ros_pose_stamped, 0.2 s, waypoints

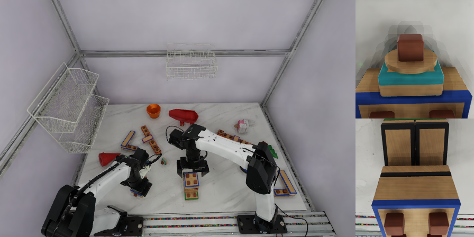R 176 -11 126, -26 -2 -96, 5 -100 0, 87. L 154 243 33, -3 2 -100, -44 -90 0, 87. Camera -127 62 878, 65 -1 -76, -2 -100 0
right_pose: {position: {x: 0.1765, y: -0.0106, z: 0.1264}, orientation: {x: 0.991, y: 0.024, z: -0.133, w: 0.005}}
right_gripper: {position: 0.0872}
left_pose: {position: {x: 0.1535, y: 0.2429, z: 0.0326}, orientation: {x: -0.974, y: 0.227, z: 0.015, w: 0.005}}
left_gripper: {position: 0.0873}

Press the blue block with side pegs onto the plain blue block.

right_pose: {position: {x: 0.1763, y: -0.0108, z: 0.1262}, orientation: {x: 0.991, y: 0.025, z: -0.132, w: 0.006}}
right_gripper: {position: 0.0879}
left_pose: {position: {x: 0.1611, y: 0.2399, z: 0.0257}, orientation: {x: -0.975, y: 0.224, z: 0.003, w: 0.000}}
